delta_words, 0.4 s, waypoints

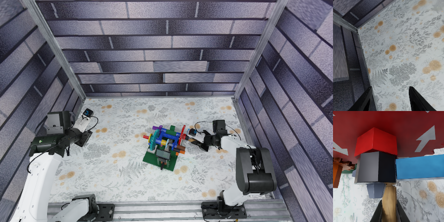R 159 824 448, -63 69 35, 32 -18 93, 18. L -377 631 394, -8 74 67, 86 39 -34, 56. Camera 903, 0 78 63, 100 0 0

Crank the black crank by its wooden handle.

R right 9 up 21 away 19 tipnear 1 close 18 L right 0 tipaway 0 close 1
